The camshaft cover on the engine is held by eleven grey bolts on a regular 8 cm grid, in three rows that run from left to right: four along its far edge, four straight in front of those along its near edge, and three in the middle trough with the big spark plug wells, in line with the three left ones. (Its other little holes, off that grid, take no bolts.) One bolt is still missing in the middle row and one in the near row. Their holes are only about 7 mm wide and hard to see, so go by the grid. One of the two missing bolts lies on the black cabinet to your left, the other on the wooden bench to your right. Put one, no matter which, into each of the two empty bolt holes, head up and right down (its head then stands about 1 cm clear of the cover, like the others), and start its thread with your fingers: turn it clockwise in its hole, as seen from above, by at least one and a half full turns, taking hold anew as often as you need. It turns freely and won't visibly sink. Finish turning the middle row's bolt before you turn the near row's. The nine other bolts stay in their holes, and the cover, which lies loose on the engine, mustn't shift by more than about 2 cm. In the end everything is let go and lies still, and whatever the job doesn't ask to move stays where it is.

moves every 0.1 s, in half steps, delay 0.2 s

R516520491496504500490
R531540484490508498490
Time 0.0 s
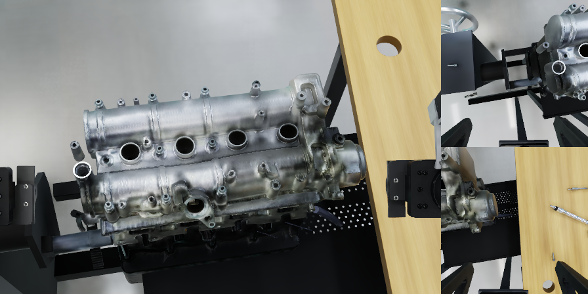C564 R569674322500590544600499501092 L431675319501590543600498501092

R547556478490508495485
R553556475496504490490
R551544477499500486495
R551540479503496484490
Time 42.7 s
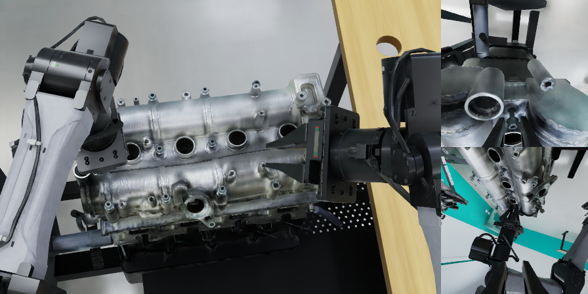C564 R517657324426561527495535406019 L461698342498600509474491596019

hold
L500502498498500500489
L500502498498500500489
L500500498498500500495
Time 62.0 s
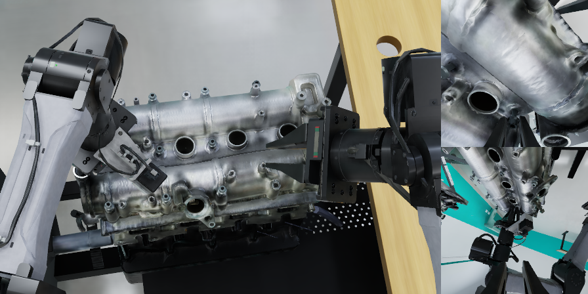C564 R517657324426561527495535406019 L460698342498600509439507421019

L502502492
L500500492
L500500492
L498474494506498498500
L498446494516498497500
L490424495524486493500
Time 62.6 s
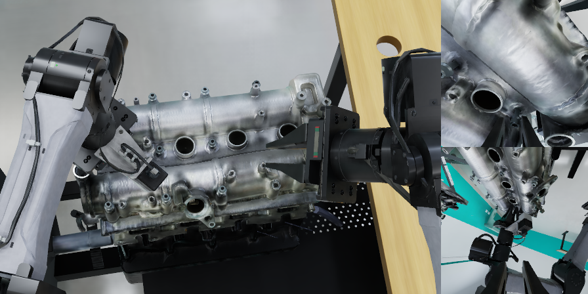C564 R517657324426561527495535406019 L460698343499599510440507421020

L482404495532474490500
L474404493531462486500
L464416492527454485500
L460438492521450485500
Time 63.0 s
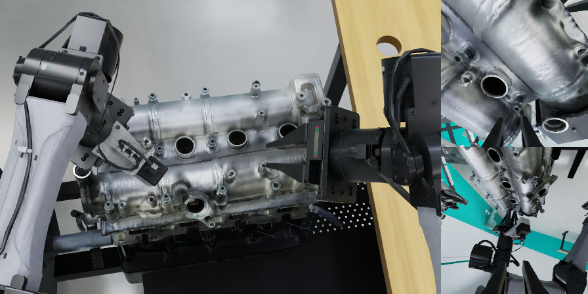C564 R517657324426561527495535406019 L459691343500598518445515418020

L462452494517448485500
L464458494515448483500
L462460494515446483500
L460462494515446483500
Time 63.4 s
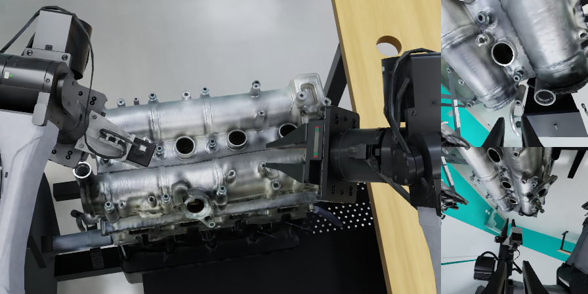C564 R517657324426561527495535406019 L453685343500597525468523408020

L462466494515446483500
L464470494513446483500
L462476494513446483500
L462480494511446483500
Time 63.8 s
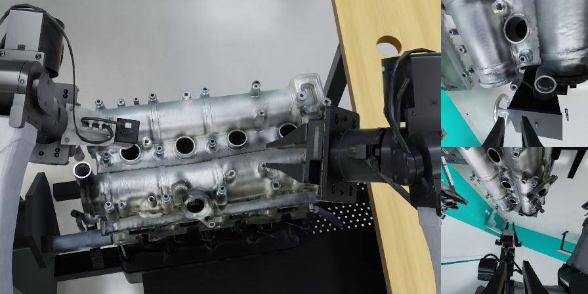C564 R517657324426561527495535406019 L447683342498596527495527404020

L462484494511446483500
L462484496511446483500
L464486496511446483500
L464486498513446483500
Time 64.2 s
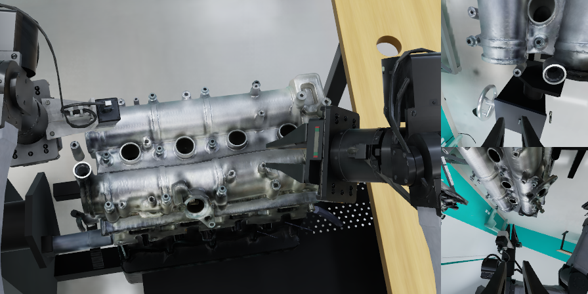C564 R517657324426561527495535406019 L440683342496596528523528407020

L464490498513446483500
L464490498513446483500
L464488498513446485500
L464488500513446485500
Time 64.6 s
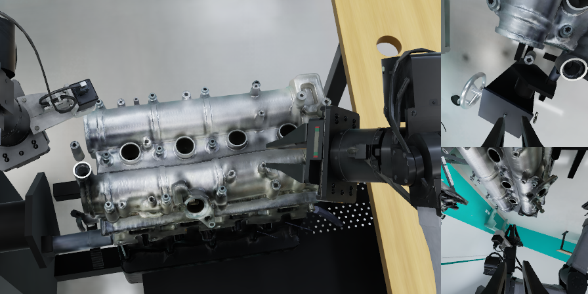C564 R517657324426561527495535406019 L434684341494596527549526417020

L464488500513446485500
L464492500513446485500
L464496500511446485500
L464498500511446485500
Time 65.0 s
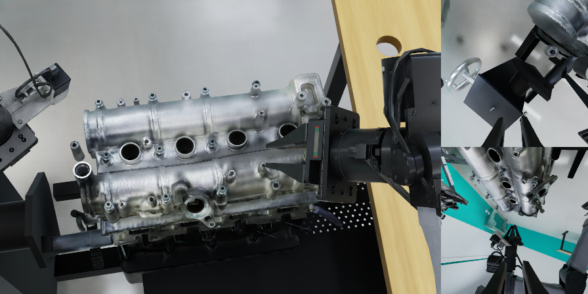C564 R517657324426561527495535406019 L428685341493596527571524433020

L464498502511444485500
L462502504511444485504
L462506506509446486500
L462512506509446484500
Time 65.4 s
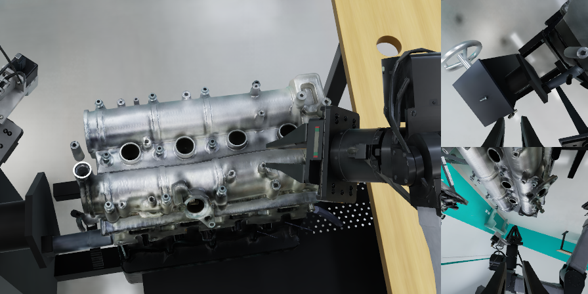C564 R517657324426561527495535406019 L422686340491596526587520456020

L462516508507446484500
L462520510507446484500
L465522512507446484500
L465524512507446484500
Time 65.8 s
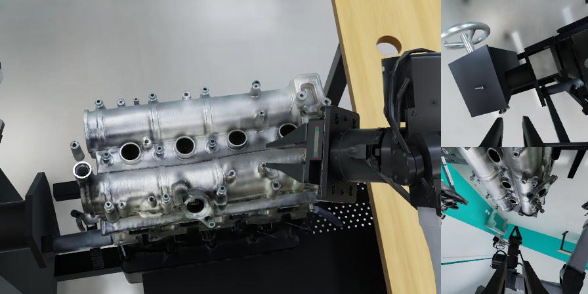C564 R517657324426561527495535406019 L416686339489596525597516482023

L465526512507446484500
L463526512507446484500
L465528512507446484500
L465528512507446484500
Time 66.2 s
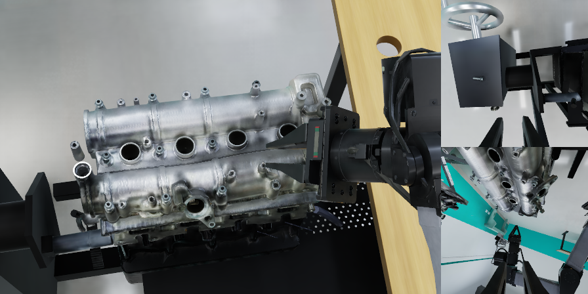C564 R517657324426561527495535406019 L410689339488596523599510509023

L465528512507446484500
L465528512507446484505
L465530512507446484505
L465530512507446484500
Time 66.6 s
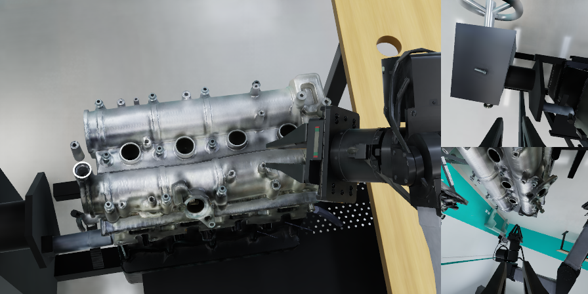C564 R517657324426561527495535406019 L405692339487597521593505536024

L465528512507446484500
L465528512507446486500
L465528514507446486500
L465524514509446488500
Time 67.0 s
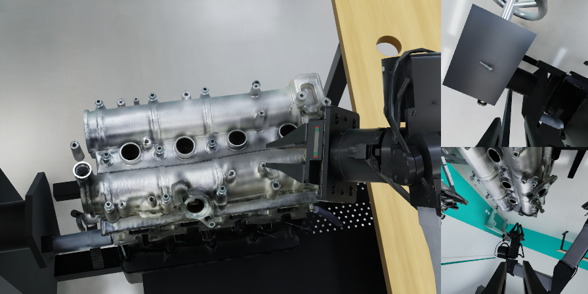C564 R517657324426561527495535406019 L399697338488598517580500560027

L463524514509444488500
L463522516511444487500
L463524516509444488500
L463524516509446490500
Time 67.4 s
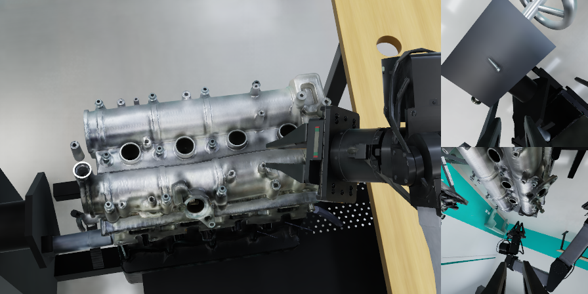C564 R517657324426561527495535406019 L395701338488598514564496577027

L463524516509446490500
L463522516512444491500
L461524516510444492500
L461532518507446490500
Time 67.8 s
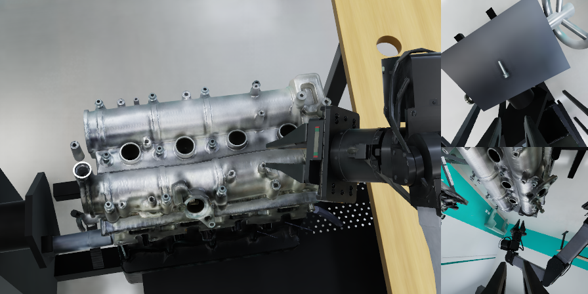C564 R517657324426561527495535406019 L389706338490599510537494593027

L461538516505450490500
L469532516506460492500
L477528513504472494500
L483522515504484496500
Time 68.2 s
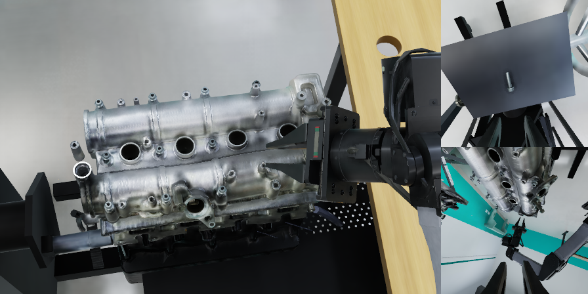C564 R517657324426561527495535406019 L384713338492599507512494599027

L487522515504490496500
L487520513504494496500
L487518513504494496500
L489518511502496496500
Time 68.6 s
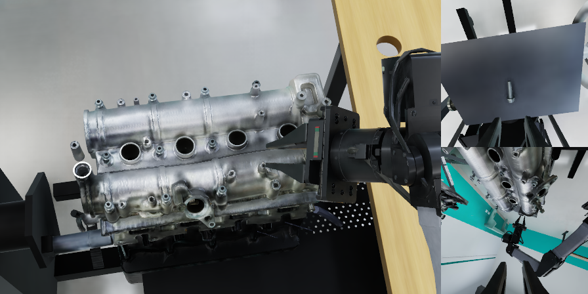C564 R517657324426561527495535406019 L383717339493600505503495600027

L489518511502496496500
L489518511502496496500
L489512511
L491506510
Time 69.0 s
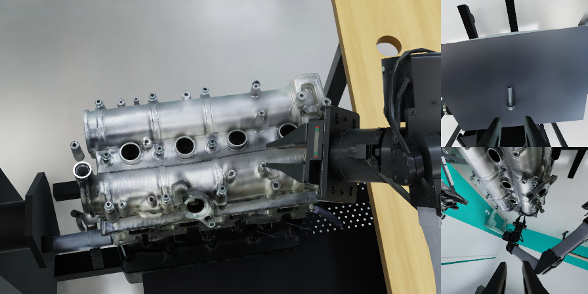C564 R517657324426561527495535406019 L382720339495600503501497600028

L491500510
L493498510
L493498510
L493498510
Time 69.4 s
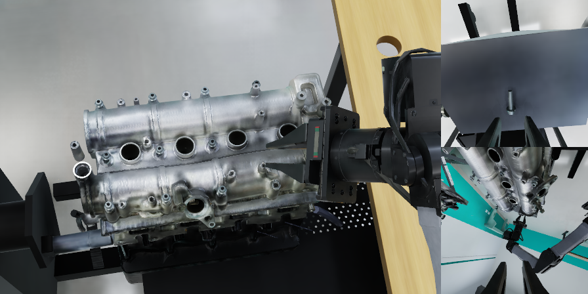C564 R517657324426561527495535406019 L382722339496600502500498600028

L492498508
L494500506
hold
hold
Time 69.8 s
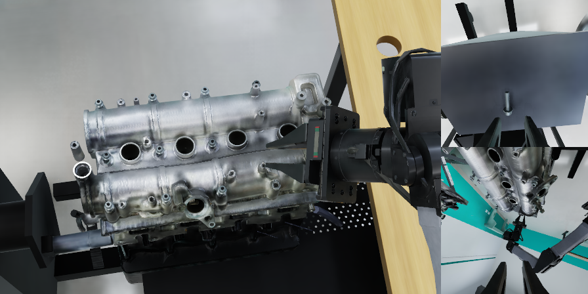C564 R517657324426561527495535406019 L381721340496600504499496600028

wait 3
L498508494498498498500
L495518488494496496500
L495526486492496496500
L497532486492496494500
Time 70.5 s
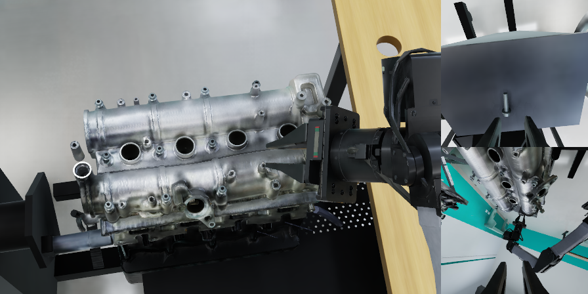C564 R517657324426561527495535406019 L380722340496600504499496600028

L499524488494496496500
L502522490494496496500
L504524490492496496500
L505526490492496494500
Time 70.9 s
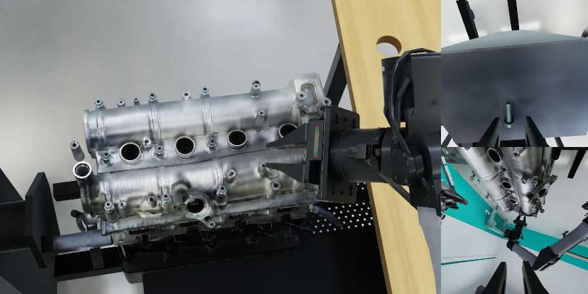C564 R517657324426561527495535406019 L379724339498600502497498600028

L505526490492496494500
L505524490492496496500
L505520490494496496500
L504520490494498496500
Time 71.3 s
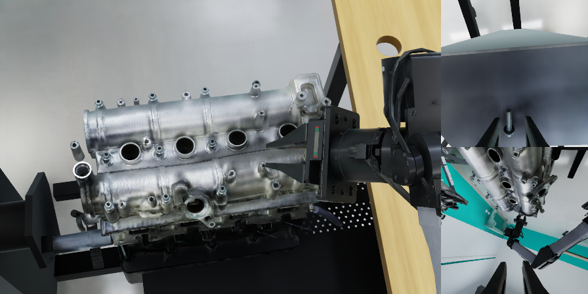C564 R517657324426561527495535406019 L379727339499600500496500600028

L505518490494498496500
L505516490494498496500
L505514490494498496500
L505514490494498496500
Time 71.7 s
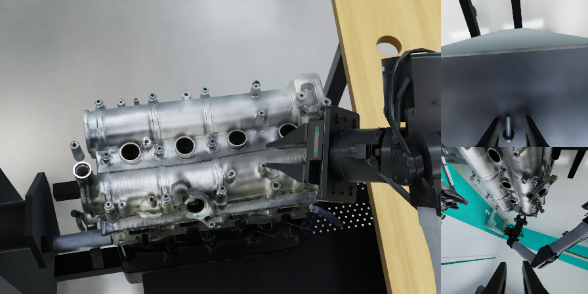C564 R517657324426561527495535406019 L379729339500600500496500600028

L505514490494498496500
L505514490494498496500
L505514490494498496500
L505514490494498496500
L505514490494500496472
L505514490494500496472
L505512488492500496489
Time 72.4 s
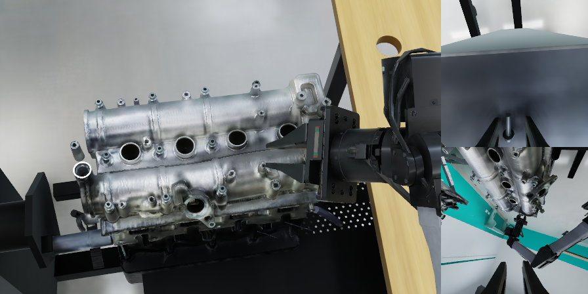C564 R517657324426561527495535406019 L379729339500600500495500600019

L507514486492500496495
L507512486492500496495
L507512486492500496495
L505514486492500496495
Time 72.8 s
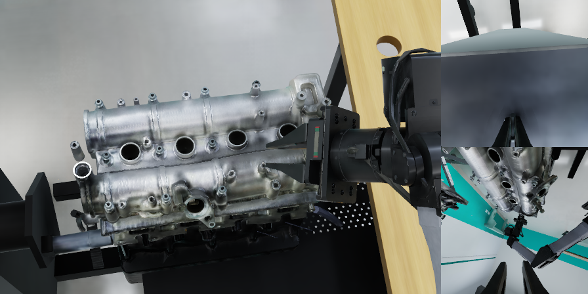C564 R517657324426561527495535406019 L379729340500600501495499600005

L507514486492500496495
L507512486492500496495
L507512486492500496495
L505512486492500496495
L507514486492500496495
L507514486492500496495
L507512486492500496495
R494498498510492494500 L505492488496500500495
R488498499521482485500 L505470490502500504495
R490498498531476478500 L518444491508500506495
R488496501537472476500 L528416493514502507495
R494500502529480479500 L528416493514502507495
R496504504527482479500 L538398494520500507495
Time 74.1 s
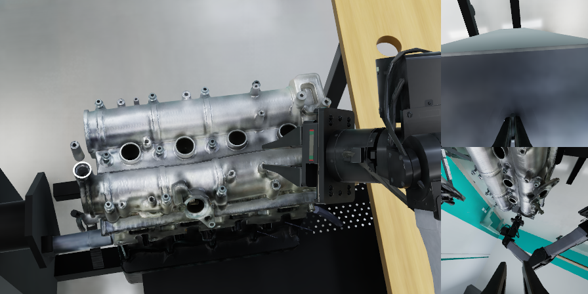C564 R516656324426562527503543410019 L379728339500600501495499600005

R496504504527480479500 L554394493522500503495
R496500504527480479500 L562404493522500499495
R496498504529480479500 L574404494524500495495
R496502504529478477500 L582406492524500491495
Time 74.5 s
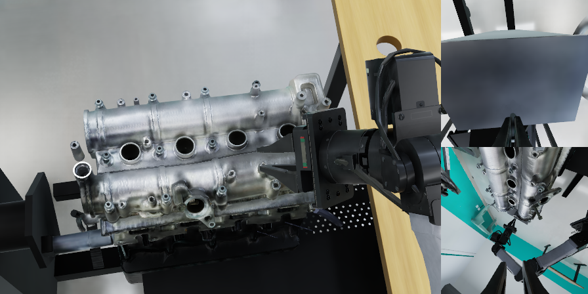C564 R515656323429565528516553417019 L382718339497600509493491599005

R496506504525480479500 L578414490522500491495
R498504504527478477500 L584414488523500489495
R496504504527478477500 L591414485525500487495
R496504504525478477500 L587420486523500487495
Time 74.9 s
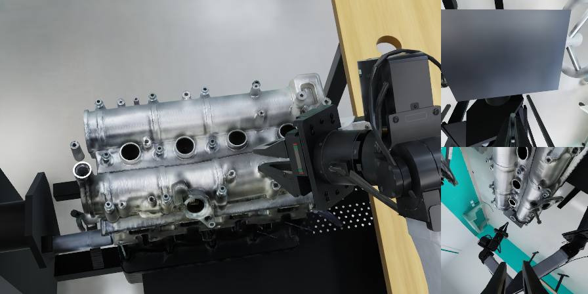C564 R514656323431566530528562426019 L389708339500598519491481598005

R496506504525478477500 L589418488523502487495
R498506506527478475500 L593418485523504485495
R498506506525478477500 L589428484521504485495
R496504506525478477500 L593426481521506483495
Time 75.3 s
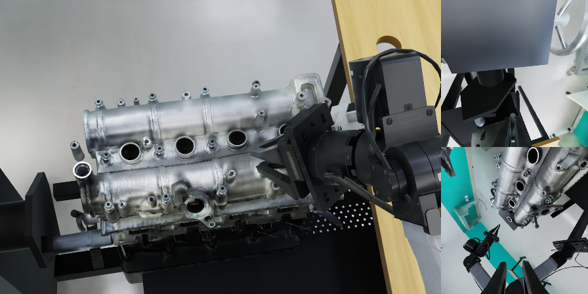C564 R513655323434568531540567438019 L399699339505596529489472595005

R496504506527476475500 L597426481523506483495
R496506504523478477500 L591432481521506483495
R498506504525478475500 L597432479521508481495
R498506506525476475500 L601432479521510481495
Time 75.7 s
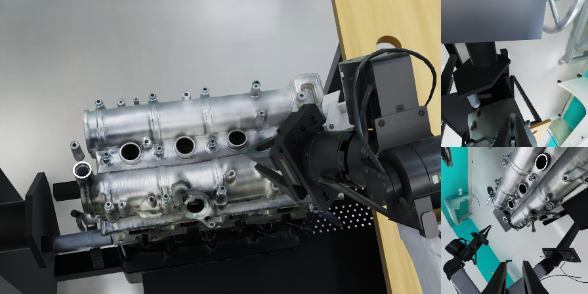C564 R512655322436570532552570451019 L409691338513592536487465593005

R498504506525478477500 L595438479519510481495
R496504506525478475500 L601438477519512479495
R496504506527476475500 L603438477517514477495
R496502506525478477500 L597444475515514479495
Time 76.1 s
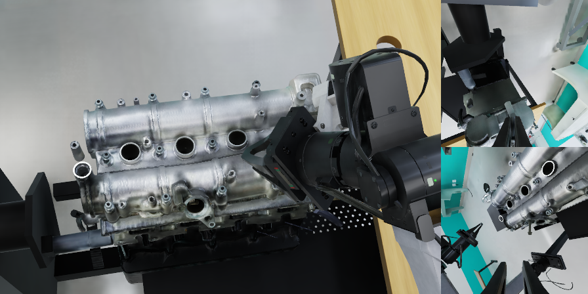C564 R511655322439572533563570465019 L421685338521588543487459590005

R498504508525478475500 L601444473515516477495
R498504508527476475500 L603444471515516475495
R496502508525478475500 L597448471513516477495
R498502508525476475500 L603450469511518475495
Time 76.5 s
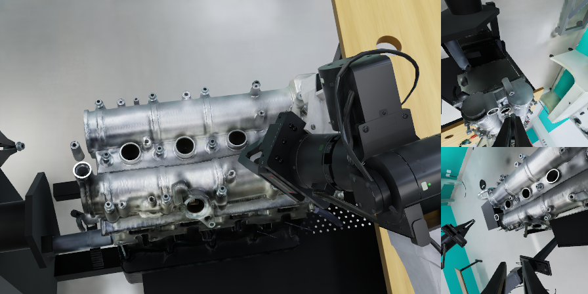C564 R510655321441573534571567478019 L431680337530584545488456589005

R496502508527476475500 L605450469509520474495
R498504508523478475500 L599454469509520476495
R496504508525476475500 L600452467507522474495
R498502508527474473500 L604450465507522472495
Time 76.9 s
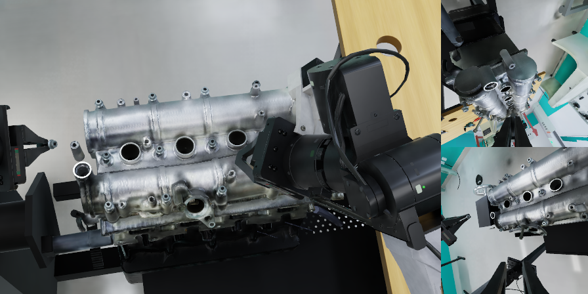C564 R509655321444575536579561496019 L445675336544578544490456589005

R498502508523478475500 L594452463507522474495
R496500508525476475500 L598450463505524474495
R496502508527474473500 L600450463503524472495
R498502508523478475500 L588452464503522476495
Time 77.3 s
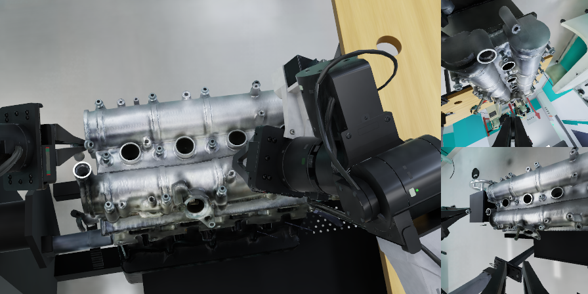C564 R508655321447576537584553512019 L458673335556573538493458590005

R498502508525476473500 L590452465499524474495
R496500510527474471500 L593452469497524472495
R496502508523478475500 L583456474497522476495
R496502510523476473500 L587462472493524474495
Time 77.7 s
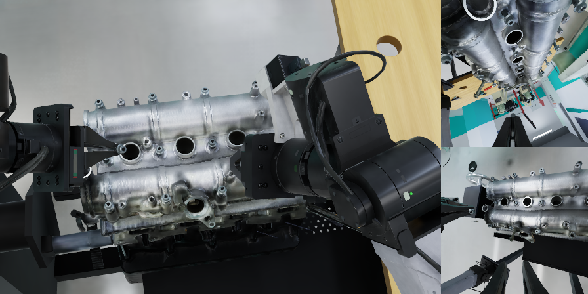C564 R508655321450577539586543527019 L470670332567568530498461592005

R498502510525474471500 L591462471491524474495
R498500510523478475500 L577464472495522476495
R498502508521478475500 L577464470495522478495
R498500508521480477500 L569462473497520480495
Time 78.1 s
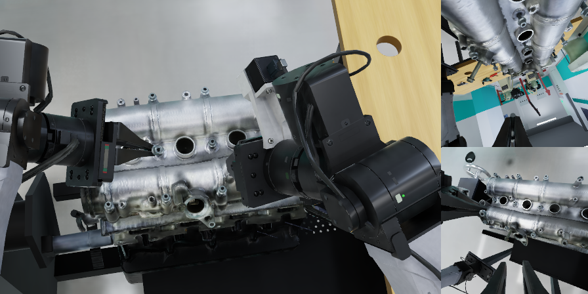C564 R507655320452578540586531541019 L482669331575563518505467594005

R498500508519482477500 L571462474499522482495
R498500510517484481500 L563464475499520484495
R498500510515486481500 L551464477501518486495
R496500510515486483500 L543466476503516488495
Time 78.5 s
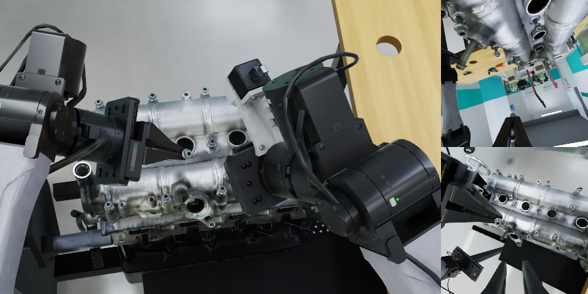C564 R506655320455579542583520552019 L491668329580559509511471595005

R494500508513488483500 L539466474504514490495
R494498508513490485500 L535470472504512490495
R496498508511490485500 L533470476504512490495
R496498510511490487500 L531470476504512490495
